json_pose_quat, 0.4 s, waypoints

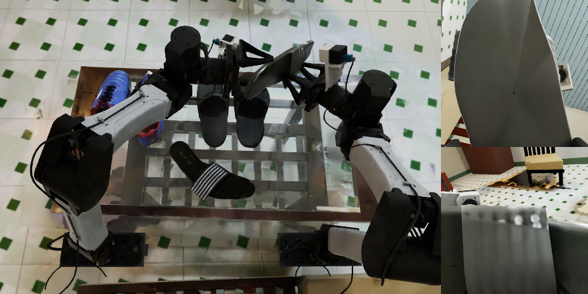R 394 -194 218, 69 70 -16, 66 -71 -25, 57. L 365 -115 257, -1 -100 -7, 26 -6 96, 80. Camera -7 -10 850, 32 -1 -95, 0 -100 1
{"right": {"position": [0.394, -0.194, 0.218], "rotation": [0.323, -0.734, -0.201, -0.562], "gripper": 0.057}, "left": {"position": [0.365, -0.115, 0.257], "rotation": [0.677, 0.724, 0.095, -0.093], "gripper": 0.080}}

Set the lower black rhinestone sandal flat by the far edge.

{"right": {"position": [0.394, -0.192, 0.225], "rotation": [0.323, -0.728, -0.208, -0.568], "gripper": 0.016}, "left": {"position": [0.364, -0.115, 0.256], "rotation": [0.673, 0.726, 0.100, -0.099], "gripper": 0.040}}
